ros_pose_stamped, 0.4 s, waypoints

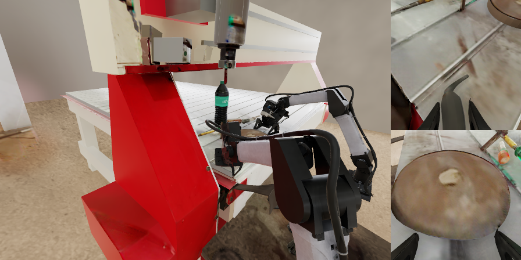R 468 -327 214, 22 83 -51, 97 -24 2, 90. L 438 76 217, 56 -59 -58, -72 -69 0, 33. Camera 74 638 605, 64 -68 -37, -73 -69 0
right_pose: {position: {x: 0.4680, y: -0.3269, z: 0.2140}, orientation: {x: -0.682, y: -0.538, z: -0.396, w: 0.298}}
right_gripper: {position: 0.0903}
left_pose: {position: {x: 0.4382, y: 0.0757, z: 0.2174}, orientation: {x: 0.817, y: -0.350, z: 0.420, w: 0.181}}
left_gripper: {position: 0.0332}

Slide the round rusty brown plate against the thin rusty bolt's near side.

right_pose: {position: {x: 0.4618, y: -0.2911, z: 0.2148}, orientation: {x: -0.663, y: -0.550, z: -0.401, w: 0.312}}
right_gripper: {position: 0.0918}
left_pose: {position: {x: 0.4384, y: 0.0755, z: 0.2174}, orientation: {x: 0.817, y: -0.350, z: 0.420, w: 0.181}}
left_gripper: {position: 0.0282}
